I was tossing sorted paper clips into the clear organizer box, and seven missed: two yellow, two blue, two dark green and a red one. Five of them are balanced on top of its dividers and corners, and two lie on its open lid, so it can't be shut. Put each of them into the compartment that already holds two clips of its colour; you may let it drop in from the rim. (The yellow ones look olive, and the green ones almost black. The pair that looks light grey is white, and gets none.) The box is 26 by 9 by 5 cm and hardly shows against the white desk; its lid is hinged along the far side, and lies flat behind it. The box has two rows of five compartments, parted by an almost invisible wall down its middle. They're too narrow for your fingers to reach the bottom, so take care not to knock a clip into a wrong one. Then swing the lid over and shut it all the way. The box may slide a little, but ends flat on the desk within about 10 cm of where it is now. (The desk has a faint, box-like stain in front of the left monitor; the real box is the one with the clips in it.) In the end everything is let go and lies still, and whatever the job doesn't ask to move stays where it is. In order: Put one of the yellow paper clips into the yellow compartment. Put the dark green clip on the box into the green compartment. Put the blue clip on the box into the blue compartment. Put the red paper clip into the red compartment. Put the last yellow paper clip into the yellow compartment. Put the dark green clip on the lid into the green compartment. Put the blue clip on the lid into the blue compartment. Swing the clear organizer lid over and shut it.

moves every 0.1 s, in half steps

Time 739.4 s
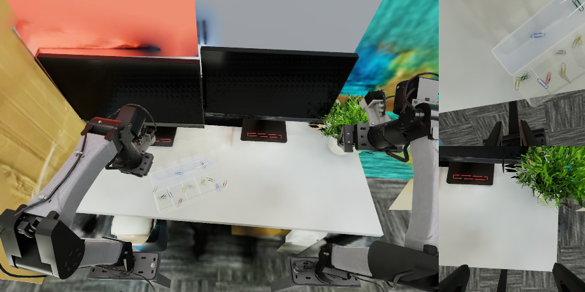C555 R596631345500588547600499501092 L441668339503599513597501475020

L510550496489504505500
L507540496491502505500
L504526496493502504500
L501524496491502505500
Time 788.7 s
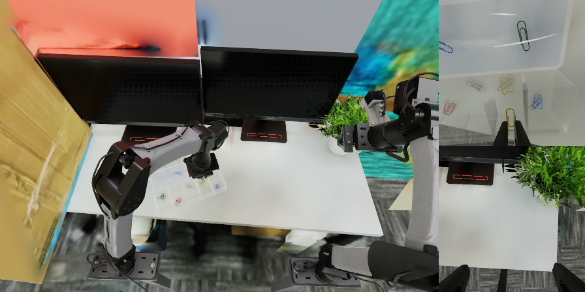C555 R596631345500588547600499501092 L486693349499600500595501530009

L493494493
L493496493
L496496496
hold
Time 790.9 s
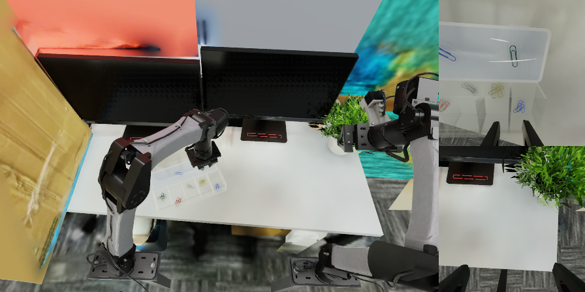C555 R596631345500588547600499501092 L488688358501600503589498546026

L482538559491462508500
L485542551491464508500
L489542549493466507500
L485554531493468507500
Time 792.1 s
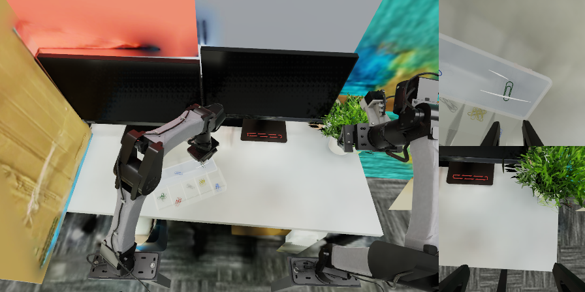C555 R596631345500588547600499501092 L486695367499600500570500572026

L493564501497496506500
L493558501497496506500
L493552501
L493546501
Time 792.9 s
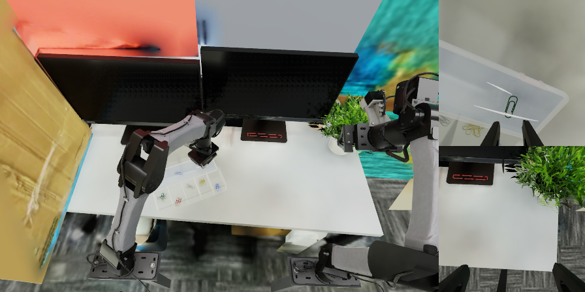C555 R596631345500588547600499501092 L486703366498600498568503573026

L497506506
L497498506
L497498503
L497498503
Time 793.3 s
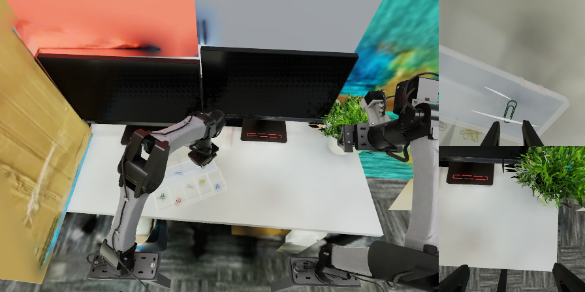C555 R596631345500588547600499501092 L486703367497600499568503573026

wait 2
L496502501
L493508501
L490510501
L492512500
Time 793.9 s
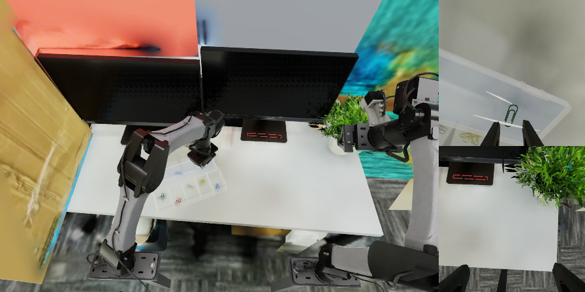C555 R596631345500588547600499501092 L485704367497600499568503574026

L497512500
L500508500
L500508500
L499506499
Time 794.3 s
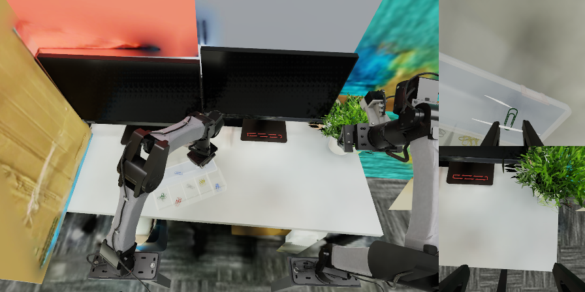C555 R596631345500588547600499501092 L484705368497600499567502574026

L499506496
L499506496
L497506497
L499506499
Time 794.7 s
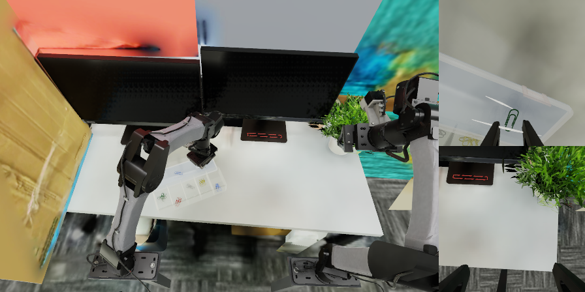C555 R596631345500588547600499501092 L484705368497600499567503574026

L499504499
L499504499
hold
hold
hold
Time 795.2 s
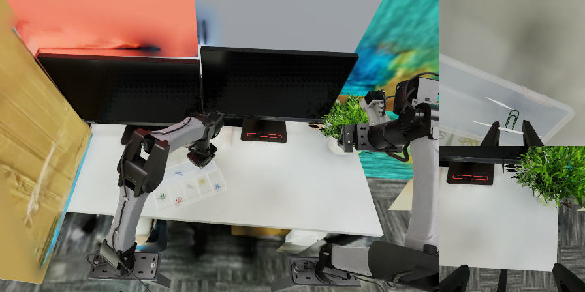C555 R596631345500588547600499501092 L484705368497600499568503573026

L500502500499502499481
L499502499499500499481
L500500497499500499492
hold
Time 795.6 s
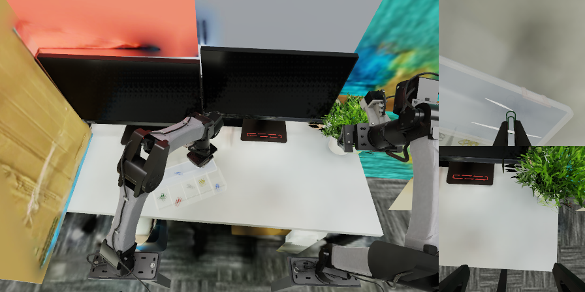C555 R596631345500588547600499501092 L484706368497600499568503573009

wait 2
L501484496
L501468496
L500432497499488499500
L500396497499478499500
L482392481500470497500
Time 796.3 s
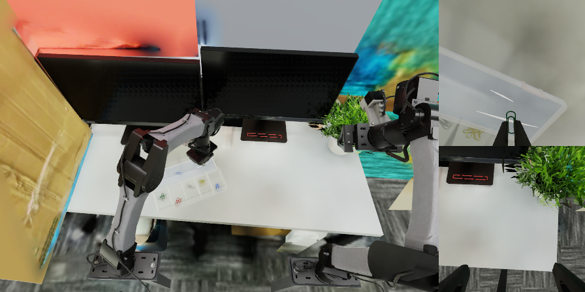C555 R596631345500588547600499501092 L484701368497600499565503576009

L460404458501466499500
L442420437499466499500
L435432429499468499500
L436446434503468497500
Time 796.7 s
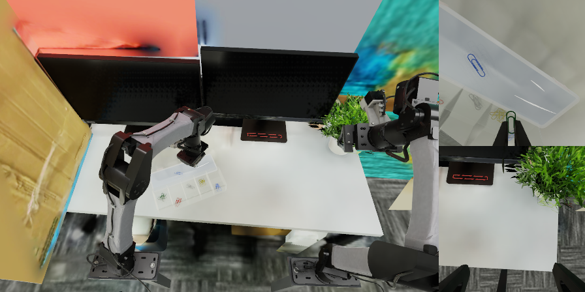C555 R596631345500588547600499501092 L475693359495600496554506584009

L436458434504470496500
L458464460506476494500
L465464470511476492500
L462468470513476493500
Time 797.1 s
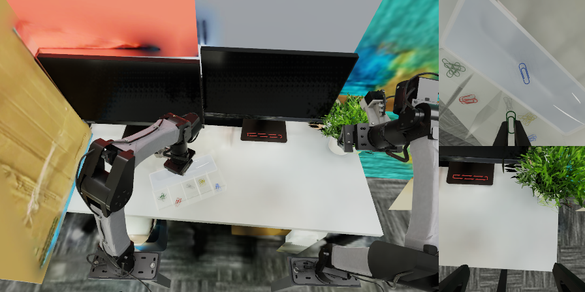C555 R596631345500588547600499501092 L465692349494600493545509589009

L449470452510472493500
L464466471513476493500
L469470477514478492500
L472476477513480493500
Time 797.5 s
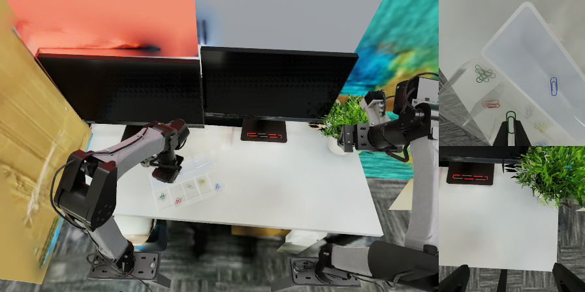C555 R596631345500588547600499501092 L457691342495600493535508593009

L468480473510480493500
L474476478511480495500
L482476487513482493500
L490478493511486495500
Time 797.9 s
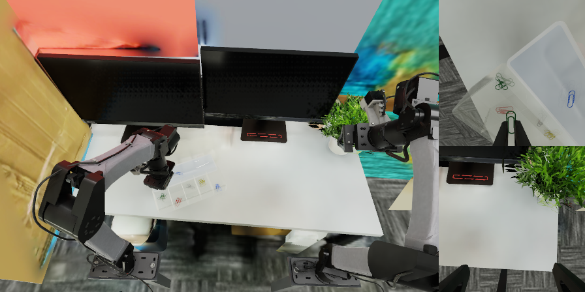C555 R596631345500588547600499501092 L452691336495600493528508596009

L492482497511486495500
L496486499511484495500
L496490499511482495500
L497490500511482495500
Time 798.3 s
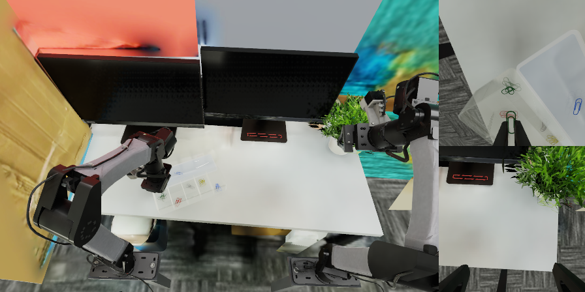C555 R596631345500588547600499501092 L450693334495600493523508597009

L497488503511482495500
L497488503511482495500
L500484506511486495500
L503482509511490495500
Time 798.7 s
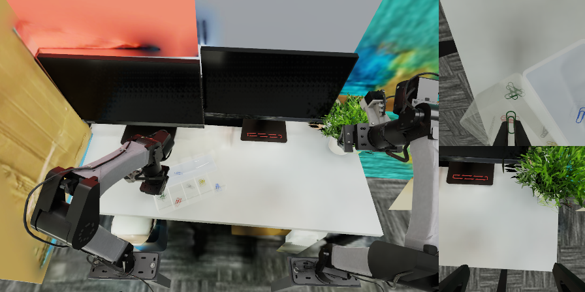C555 R596631345500588547600499501092 L448694333496600493518507598009

L505478511511492495500
L505478509511492495500
L505478509509494495500
L505478509509494495500
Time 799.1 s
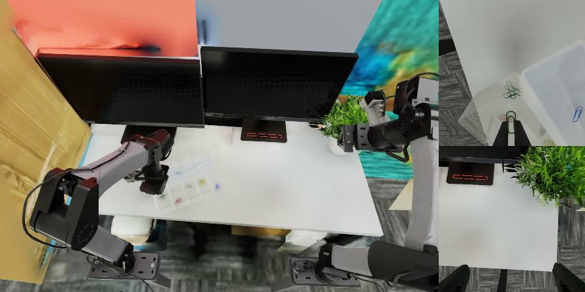C555 R596631345500588547600499501092 L448693334496600495517506598009

L506482506507496496500
L506488506506496497500
L506492503
L506496503
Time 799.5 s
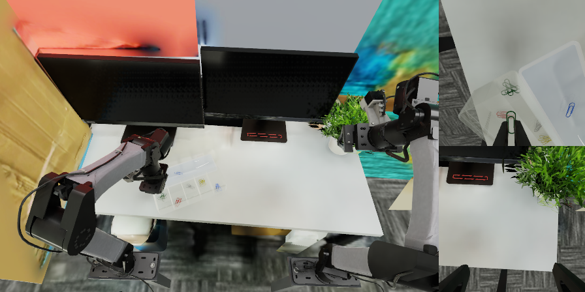C555 R596631345500588547600499501092 L448692334497600498514503599009

L504498501
L503498503
L503498503
L503498503
L503498503
L501498504
L501498504
hold
L501498504
L500498503
L500498503501502499518
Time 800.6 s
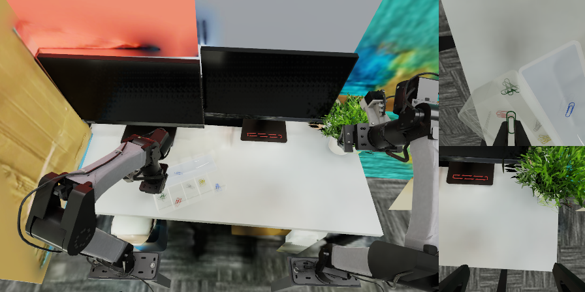C555 R596631345500588547600499501092 L449692334498600497514503599012

L500498503501502499518
L501498501500502500511
hold
hold
